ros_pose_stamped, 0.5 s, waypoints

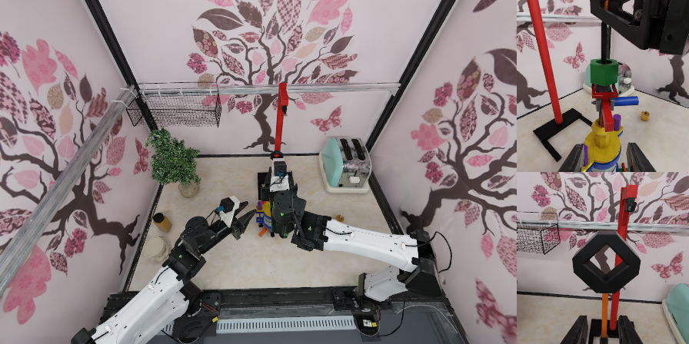R 289 2 404, 100 1 1, 1 -100 2, 25. L 222 91 297, 64 -77 -3, -77 -64 -1, 34. Camera -127 63 894, 65 -1 -76, -3 -100 -1
right_pose: {position: {x: 0.2892, y: 0.0016, z: 0.4041}, orientation: {x: 0.703, y: 0.013, z: 0.711, w: 0.003}}
right_gripper: {position: 0.0248}
left_pose: {position: {x: 0.2216, y: 0.0909, z: 0.2966}, orientation: {x: 0.649, y: -0.305, z: 0.632, w: 0.293}}
left_gripper: {position: 0.0344}

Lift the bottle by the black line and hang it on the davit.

right_pose: {position: {x: 0.2816, y: 0.0139, z: 0.3921}, orientation: {x: 0.680, y: 0.168, z: 0.698, w: -0.151}}
right_gripper: {position: 0.0258}
left_pose: {position: {x: 0.2216, y: 0.0909, z: 0.2961}, orientation: {x: 0.651, y: -0.305, z: 0.633, w: 0.288}}
left_gripper: {position: 0.0353}
